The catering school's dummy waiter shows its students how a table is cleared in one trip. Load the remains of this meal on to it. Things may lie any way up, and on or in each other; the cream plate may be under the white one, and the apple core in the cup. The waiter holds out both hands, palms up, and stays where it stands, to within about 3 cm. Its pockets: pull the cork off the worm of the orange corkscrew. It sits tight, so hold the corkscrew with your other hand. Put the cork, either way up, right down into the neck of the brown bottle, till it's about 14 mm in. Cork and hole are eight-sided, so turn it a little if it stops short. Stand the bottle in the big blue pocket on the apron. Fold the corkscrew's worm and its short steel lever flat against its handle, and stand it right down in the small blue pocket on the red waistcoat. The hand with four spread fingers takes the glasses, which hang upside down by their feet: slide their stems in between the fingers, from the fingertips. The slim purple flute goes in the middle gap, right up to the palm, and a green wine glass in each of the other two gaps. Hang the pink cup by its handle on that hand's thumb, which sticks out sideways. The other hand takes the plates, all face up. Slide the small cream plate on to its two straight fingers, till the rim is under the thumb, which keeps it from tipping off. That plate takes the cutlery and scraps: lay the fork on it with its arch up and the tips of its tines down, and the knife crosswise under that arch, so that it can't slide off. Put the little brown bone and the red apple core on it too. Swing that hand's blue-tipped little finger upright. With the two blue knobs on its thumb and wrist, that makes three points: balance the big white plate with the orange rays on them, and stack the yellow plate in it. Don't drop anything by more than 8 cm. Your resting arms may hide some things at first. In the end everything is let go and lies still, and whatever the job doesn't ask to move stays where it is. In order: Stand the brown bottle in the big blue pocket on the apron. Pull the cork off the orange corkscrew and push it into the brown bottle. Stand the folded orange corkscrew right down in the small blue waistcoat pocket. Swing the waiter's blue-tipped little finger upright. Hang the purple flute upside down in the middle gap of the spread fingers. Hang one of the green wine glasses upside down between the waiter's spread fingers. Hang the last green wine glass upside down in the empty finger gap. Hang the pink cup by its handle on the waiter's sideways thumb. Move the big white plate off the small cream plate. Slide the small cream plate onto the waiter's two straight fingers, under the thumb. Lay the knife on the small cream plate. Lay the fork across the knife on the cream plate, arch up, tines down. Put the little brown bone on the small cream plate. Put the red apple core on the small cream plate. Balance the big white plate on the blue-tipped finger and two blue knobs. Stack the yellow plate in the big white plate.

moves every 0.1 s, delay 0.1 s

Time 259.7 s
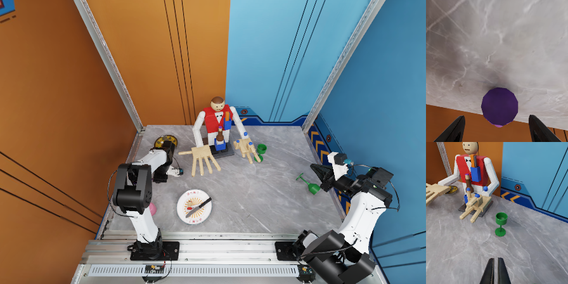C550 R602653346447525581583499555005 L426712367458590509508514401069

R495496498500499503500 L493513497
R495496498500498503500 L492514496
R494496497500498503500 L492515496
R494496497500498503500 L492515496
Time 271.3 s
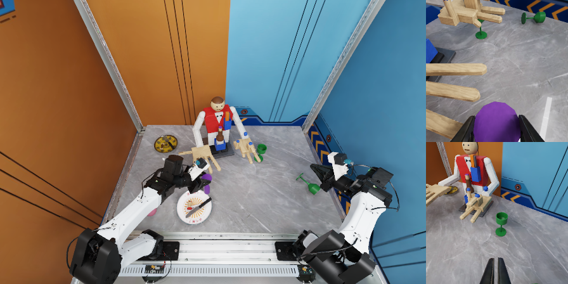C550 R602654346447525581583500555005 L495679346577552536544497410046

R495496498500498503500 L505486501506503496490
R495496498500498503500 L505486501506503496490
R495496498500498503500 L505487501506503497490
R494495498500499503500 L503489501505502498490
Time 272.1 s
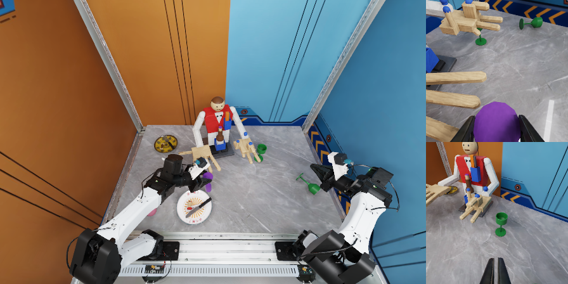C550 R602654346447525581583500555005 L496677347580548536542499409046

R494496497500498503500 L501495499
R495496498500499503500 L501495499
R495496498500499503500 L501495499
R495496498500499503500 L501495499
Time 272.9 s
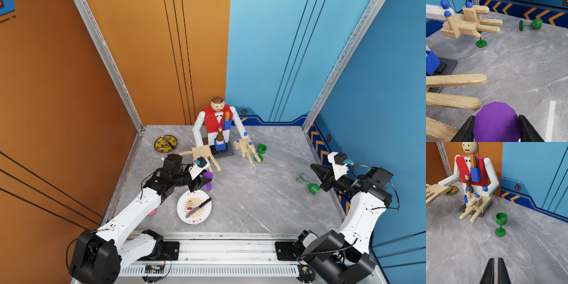C550 R602653346447525581583499555005 L496676347580547537542501409046

R494497497499498503500
R494497497499498503500
R495496498499499503500
R495496498500499503500
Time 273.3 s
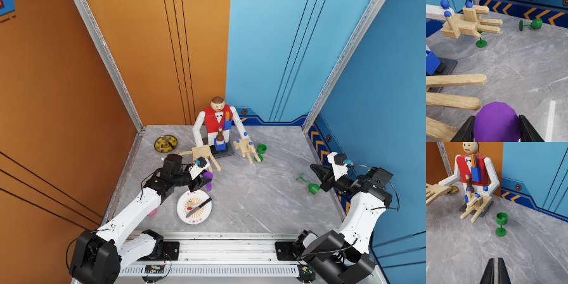C550 R602654346447525581583500555005 L496676347580547537542501409046

R495496498500499503500
R495496498500499503500 L499500502
R495496498500499503500 L499500505
R495496498500499503500 L499500507
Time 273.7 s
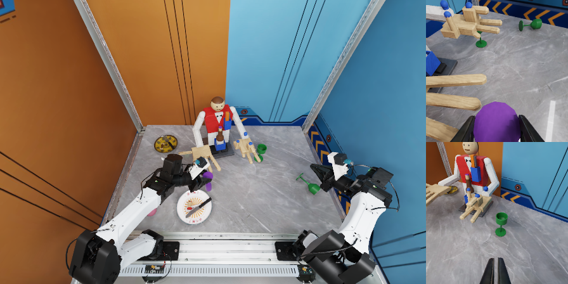C550 R602654346447525581583499555005 L497675347580547537541501409046

R495496497500499503500 L498501509
R494496497500498503500 L497503511
R494496497500498503500 L498504510
R494496497499499503500 L498504510
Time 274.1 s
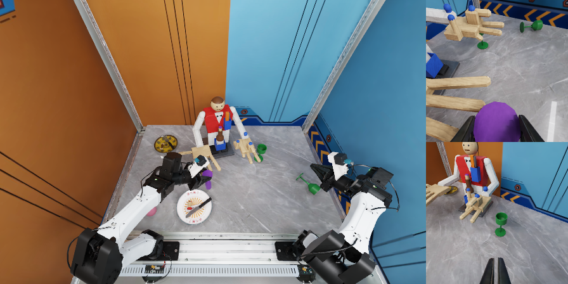C550 R602653346447525581583499555005 L496675349580547537541501409046

R494496497499499503500 L498504510
R495496498500499503500 L498503510
R495496497500499503500 L498503511
R494496497500499503500 L498503511
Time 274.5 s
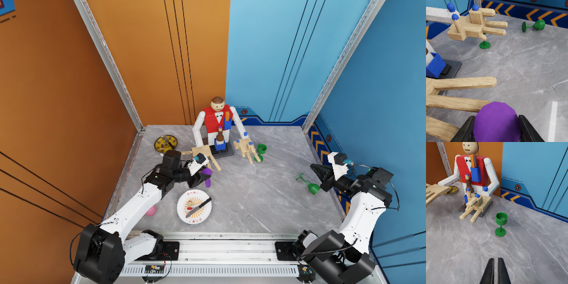C550 R602653346447525581583499555005 L495675351580547537541501409046

R494496497500499503500 L498504510
R494496497500499503500 L498504510
R494497497499498503500 L498504510
R495497498499498503500 L498504510
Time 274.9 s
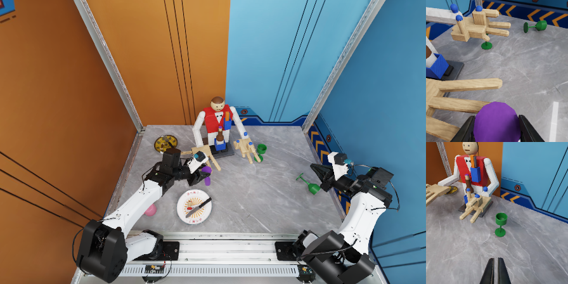C550 R602653346447525581583499555005 L495675354580547537541501409046

R495497498499498504500 L498504510
R495496498500499503500 L498504510
R495495498500499503500 L498504510
R495495497 L498505510
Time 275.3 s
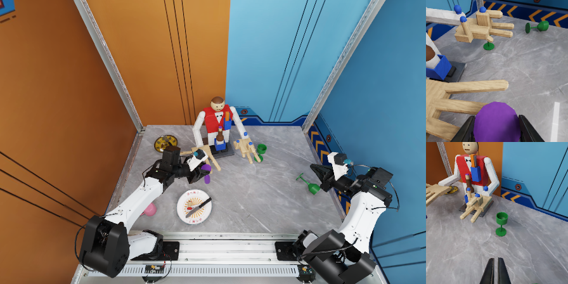C550 R602654346447525581583500555005 L495674356580547537541502409046

R494495497500499503500 L498505510
R494495497500499503500 L498505509
R494495497500499503500 L497505510
R495496497500499503500 L497505510
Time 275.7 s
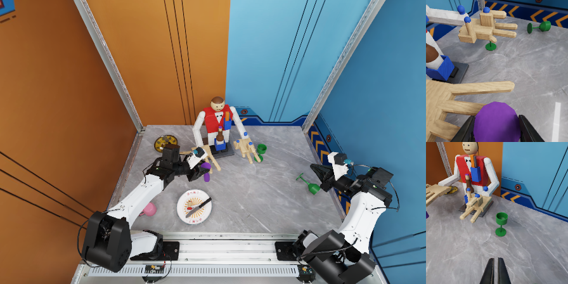C550 R602654346447525581583500555005 L494674359580547537541502409046

R495496498500498503500 L498505510
R495496498 L498505510
R495497498 L498505510
R496497498 L497506509
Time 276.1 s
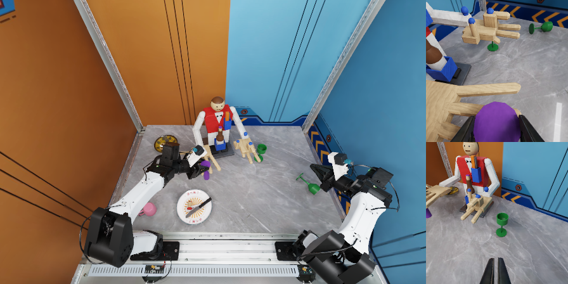C550 R602653346446525581583500555005 L494674361580546538541502409046

R496497498 L497507509
R496497498 L497507509
R496497499 L498506509
R497497499 L498506509
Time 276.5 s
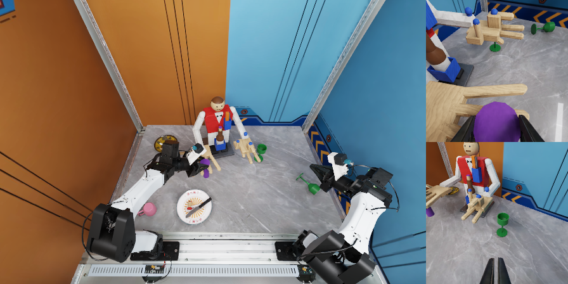C550 R602653346446525580583501556005 L493674364580546538542502409046

R497496499 L498507509
R497496499 L497508509
R497496499 L497508509
R497496499 L497508509
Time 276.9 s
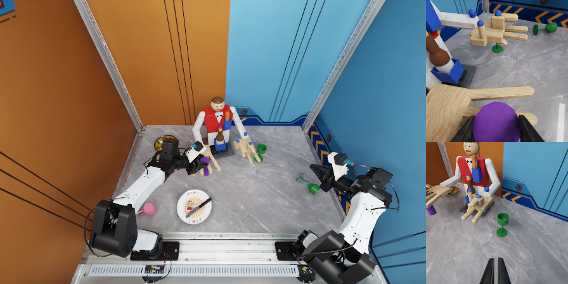C550 R602653346446525580583501556005 L493674366580546538541503409046

R497496499 L497507508
R497496499 L497508508
R497496499 L497509508497500500490
R497496499 L497509507497500500490
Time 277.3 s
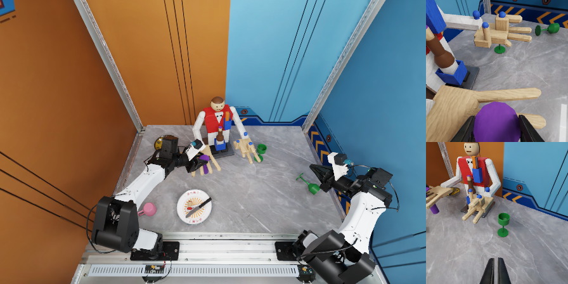C550 R602654346446525580583502556005 L492673369580545538542503409046

R498496500 L497510508497500500490
R498496500 L497508510
R498496500 L497507510
R498496500 L497506510
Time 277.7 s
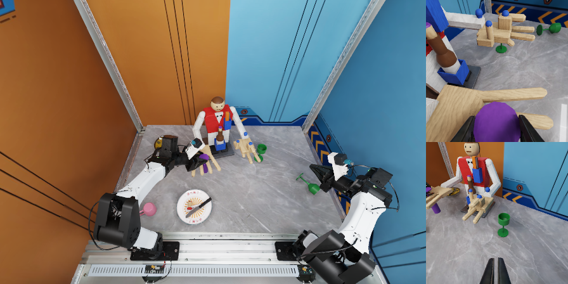C550 R602654346446524580583502556005 L491674371580546538542503409046

R498496499 L497507509
R498496500 L498508508497500501490
R498497500 L497509508496500501490
R499498500 L497509509496500501490
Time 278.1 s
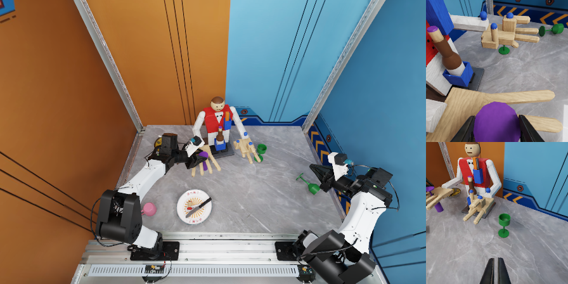C550 R601653346445524580583502556005 L491673374580545539542504409046

R499498500 L497509508496500500490
R499498500 L498509505496500500490
R499498500 L499510502496500500490
R500498500 L500509501497500500490
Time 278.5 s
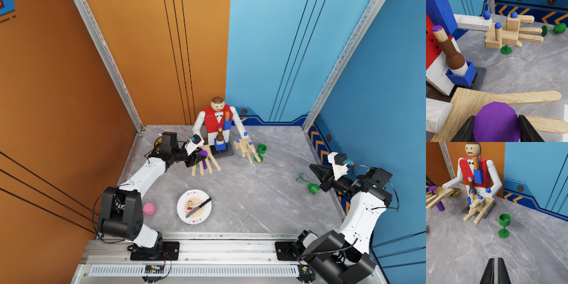C550 R601653346445524580583502556005 L490673376580545539542504409046

R500498500 L499509501496500500490
R499498500 L500509501496500500490
R499498500 L499509501496500500490
R499498500 L499509501496500500490
R500498500 L500509501497500500490
R500498500 L499509501496500500490
R499498500 L499509501496500500490
R500498500 L500509501496500500490
R500498500 L500509501497500500490
R500498500 L499509501496500500490
R499498500 L499509501496500500490
R500498500 L499509501496500500490
R500498500 L500509501496500500490
R499498500 L499509501497500500490
R499498500 L500508501497500500490
R499498500 L500507501
R500498500 L500507501
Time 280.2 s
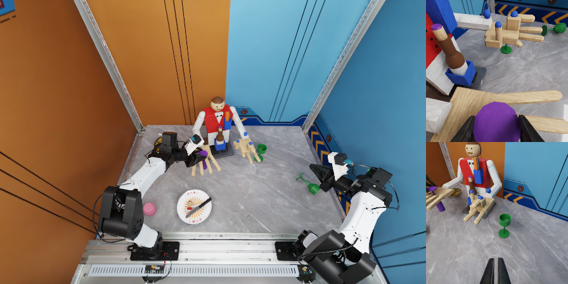C550 R601653346445524580583502556005 L490674376580546539542503409046

R500498500 L500507501
R500498500 L500507501
L500507501
L500506500
L500503500
L500504499
